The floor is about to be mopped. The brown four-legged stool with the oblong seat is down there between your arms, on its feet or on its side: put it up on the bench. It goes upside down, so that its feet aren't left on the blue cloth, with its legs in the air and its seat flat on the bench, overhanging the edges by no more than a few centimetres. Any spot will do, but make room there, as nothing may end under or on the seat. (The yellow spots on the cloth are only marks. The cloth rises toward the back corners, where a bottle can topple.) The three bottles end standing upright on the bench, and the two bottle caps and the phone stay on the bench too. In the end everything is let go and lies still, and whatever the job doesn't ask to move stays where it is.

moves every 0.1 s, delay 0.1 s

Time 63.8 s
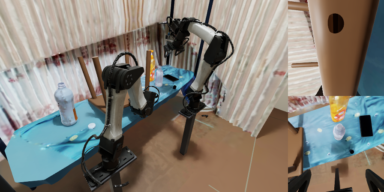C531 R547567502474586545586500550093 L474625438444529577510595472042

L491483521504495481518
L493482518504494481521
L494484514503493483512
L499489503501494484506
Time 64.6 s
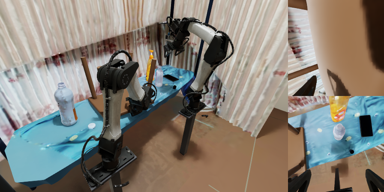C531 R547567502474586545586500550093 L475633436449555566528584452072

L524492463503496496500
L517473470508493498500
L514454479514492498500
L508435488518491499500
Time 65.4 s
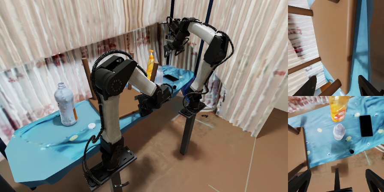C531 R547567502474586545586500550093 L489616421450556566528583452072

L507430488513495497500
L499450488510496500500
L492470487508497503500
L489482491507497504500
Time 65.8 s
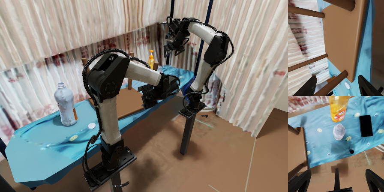C531 R547567502474586545586500550093 L492604417450555566528583452072

L491483497509497502500
L494483501511497499500
L495483503512497498500
L496483504512497498500
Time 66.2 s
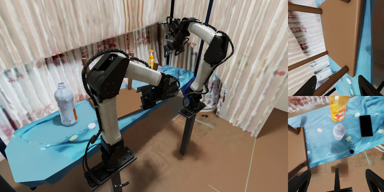C531 R547567502474586545586500550093 L491604415448556565526583450072

L496483504512497498500
L497483504512497498500
L497483504512497498500
L497482504512497498500
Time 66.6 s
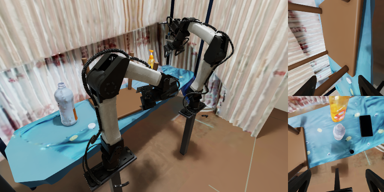C531 R547567502474586545586500550093 L490604415447556564526582449072

L498483505513498498500
L498482505513498498500
L499482505513498497500
L499483505513498497500
L499483505513498497500
L498483505513498497500
L498483505513498497500
L498483505513498497500
L498483505513498497500
L498483505513498497500
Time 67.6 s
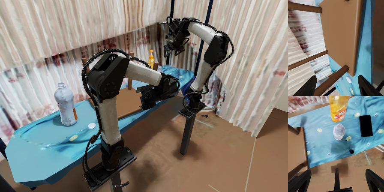C531 R547567502474586545586500550093 L490604415447555565525583450072

L499485505511498497500
L500490505509498498500
L501495504506499499500
L501497503504499499500
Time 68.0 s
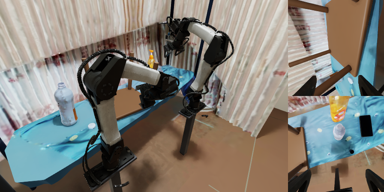C531 R547567502474586545586500550093 L489600415447551567527586456072

L502498503504500499500
L502499503503500499500
L502499503503500499500
L501499502
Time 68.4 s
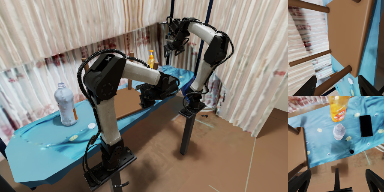C531 R547567502474586545586500550093 L489600415447551568527586457072

L501499502
L501499502
L501498503
L501498503
L501498502
L501499502
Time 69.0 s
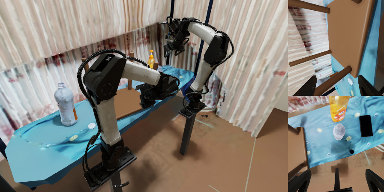C531 R547567502474586545586500550093 L490600415447550568528586458072

hold
hold
hold
hold
hold
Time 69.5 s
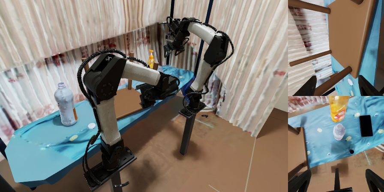C531 R547567502474586545586500550093 L490600416447550569528587458072

done
